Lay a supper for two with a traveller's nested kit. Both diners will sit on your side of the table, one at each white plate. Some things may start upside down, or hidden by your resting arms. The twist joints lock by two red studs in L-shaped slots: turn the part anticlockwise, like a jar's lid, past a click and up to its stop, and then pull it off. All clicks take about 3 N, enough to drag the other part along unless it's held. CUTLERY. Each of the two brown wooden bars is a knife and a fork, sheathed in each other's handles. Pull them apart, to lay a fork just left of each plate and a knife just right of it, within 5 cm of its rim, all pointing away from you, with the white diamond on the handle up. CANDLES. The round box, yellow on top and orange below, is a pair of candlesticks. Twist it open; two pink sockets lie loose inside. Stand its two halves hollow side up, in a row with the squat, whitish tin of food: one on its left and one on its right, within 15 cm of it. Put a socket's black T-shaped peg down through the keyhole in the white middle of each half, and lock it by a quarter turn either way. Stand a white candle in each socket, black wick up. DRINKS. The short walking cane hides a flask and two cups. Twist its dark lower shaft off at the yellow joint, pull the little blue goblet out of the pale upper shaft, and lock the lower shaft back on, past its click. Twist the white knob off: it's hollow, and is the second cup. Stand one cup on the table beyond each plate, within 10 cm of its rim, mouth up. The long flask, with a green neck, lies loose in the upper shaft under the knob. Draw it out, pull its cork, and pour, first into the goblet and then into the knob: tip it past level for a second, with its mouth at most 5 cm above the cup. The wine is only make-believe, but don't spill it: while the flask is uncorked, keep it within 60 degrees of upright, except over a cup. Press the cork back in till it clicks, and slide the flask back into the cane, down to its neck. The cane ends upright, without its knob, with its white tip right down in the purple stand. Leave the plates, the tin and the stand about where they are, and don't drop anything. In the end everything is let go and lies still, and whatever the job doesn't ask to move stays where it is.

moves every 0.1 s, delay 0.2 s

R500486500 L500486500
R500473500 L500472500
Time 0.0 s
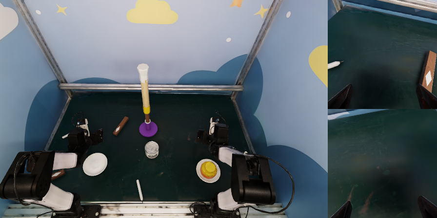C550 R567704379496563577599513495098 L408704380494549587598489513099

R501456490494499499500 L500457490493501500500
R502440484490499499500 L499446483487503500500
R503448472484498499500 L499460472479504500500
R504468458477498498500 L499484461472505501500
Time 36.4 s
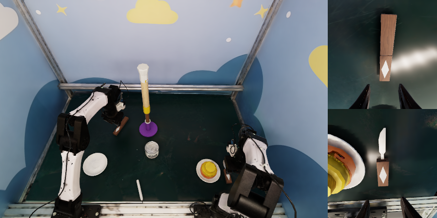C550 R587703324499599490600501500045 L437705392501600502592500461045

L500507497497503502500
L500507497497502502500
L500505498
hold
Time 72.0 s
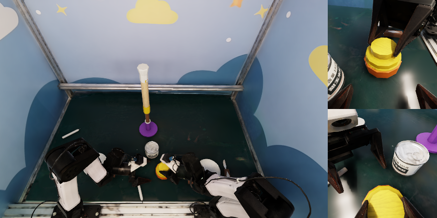C550 R504706332423551538544501590048 L490712329594534507509497400098

R498497500 L500498499
R498497500
R498497500 L499502499
R499497501 L498503499
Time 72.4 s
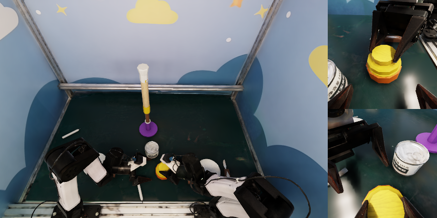C550 R504706331423551538544501590048 L490710329595530507507501400098

R499497501 L498503499
R499497501 L498503499
R499497501 L499503499
R499497501 L500502499
R499498501 L500502500
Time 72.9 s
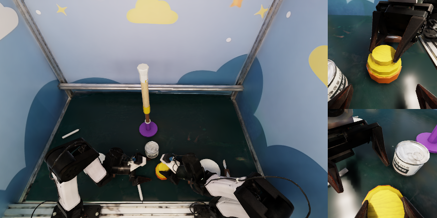C550 R504706331422551537544501590048 L490710329595530507507501400098

R499498501 L500502500
R499498501 L500502499
R499498501 L506504500
R500498501 L512506500
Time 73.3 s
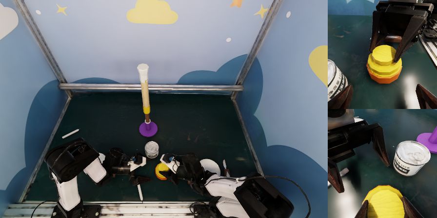C550 R503706331422551537544502590048 L490710329595530507507501400098

R500498501 L523509502
R500498501 L531507506501498500500
R499498501 L528501509502497499500
R499498501 L524499510502496499500
R500498501 L521499509502496499500
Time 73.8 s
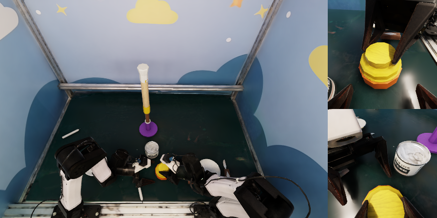C550 R503706331422550537544502590048 L496714328594533504505499400098

L521502508501497499500
L519502506501497499500
L515500507501497498500
L514498506501497498500
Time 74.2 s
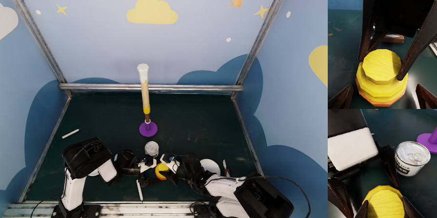C550 R503706331422550537544502590048 L502716329594534505506499400098

L514497506502498498500
L515496505502498498500
L515497504502499498500
L512498504
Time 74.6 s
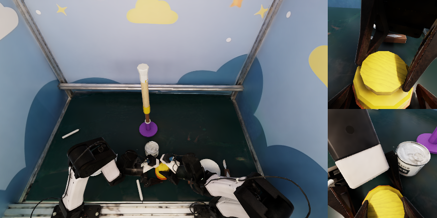C550 R503706331422550537544502590048 L504717329594534506506499400098

L509498504
L507497504
L506496504
L506496503
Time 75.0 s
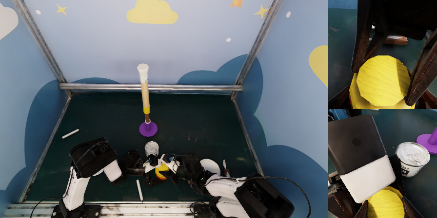C550 R503706331422550537544501590048 L506717329594534505506499400098

L506496503
L505497503
L503497503
L502498502
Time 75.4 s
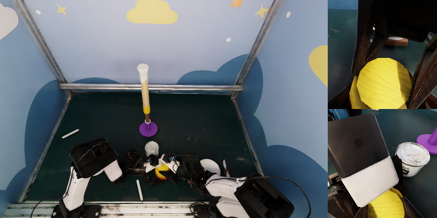C550 R503706331422550537544501590048 L507717329594533506507499400098

L501498501
hold
hold
hold
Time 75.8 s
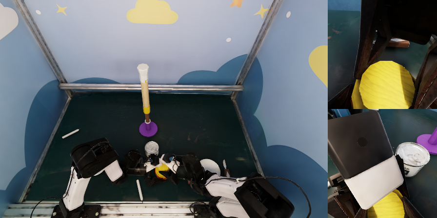C550 R503706331422550537544501590048 L507716330594532507508500400098

hold
L501499499499500498500
L502497499499500497500
L502497499499500497500
L501496499
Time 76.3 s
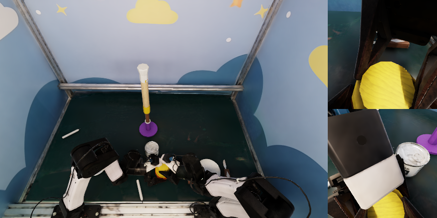C550 R503706331422550537544501590048 L508716330595532507508499400098

L501497500
hold
hold
hold
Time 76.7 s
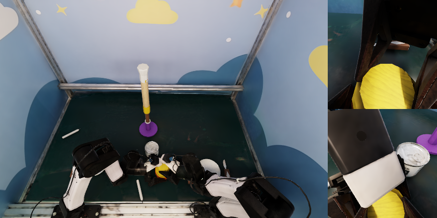C550 R503706331422550537544501590048 L508716330595530508508499400098

L500500499500501500491
L500500499500501500491
L500500499500501500482
L500500499500501500482
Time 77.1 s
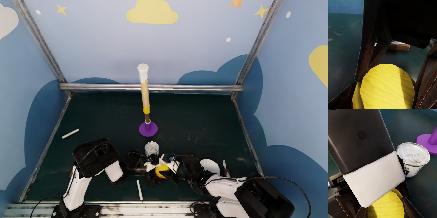C550 R503706331422550537544501590048 L508716330595530508508499400090

L500500499500501500482
L499500500500500500482
L499500500500500500491
L500500500500500500491
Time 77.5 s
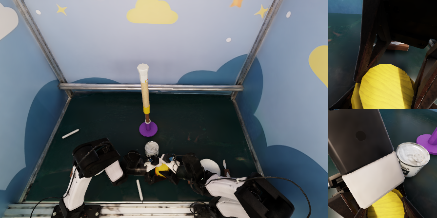C550 R503706331422550537544501590048 L508716330595530507508499400080

L500500500500500500491
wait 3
R500500500500497500490 L499502499499500501490
R500500499500493500490 L498504499
R499501497500486501490 L498504499
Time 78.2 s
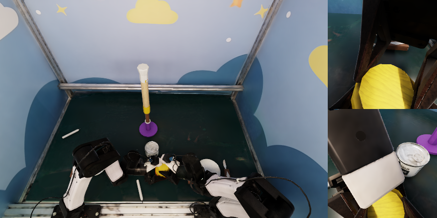C550 R503706331421550537543501590048 L508715330595530507508499400080

R498501494500479502490 L498504499
R498502491498476503490 L498505498
R498501487497475503490 L498504497
R499501485496477502490 L498504497
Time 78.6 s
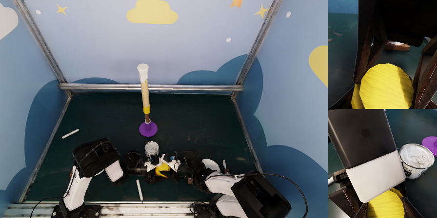C550 R504706331416549526531502595048 L508716330595530508508498400080

R499501483495478502490 L497503497
R499500487496480502490 L497504497
R499499491498482502490 L497505498
R499499495500485501490 L498503499
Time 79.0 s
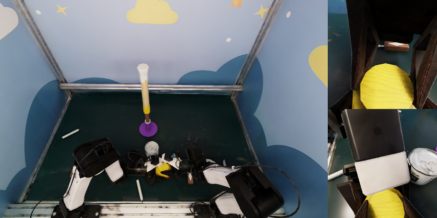C550 R503705331413547510513503599048 L508716330595529507507498400080

R500500498502488500490 L499502500
R499499500503492500490 L499502499
R500499503503496500490
R501500502501500500490 L499502499
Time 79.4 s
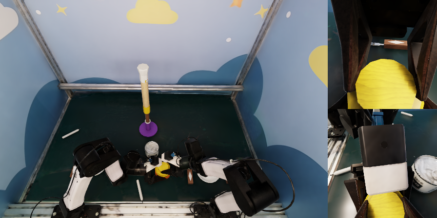C550 R503704331412547501501500600048 L508716330595530507508499400080

R501499502500503500490 L499502499
R501498501499505500490 L499502499
R502497500498507500490 L499502499
R503498497497507499490 L499501499
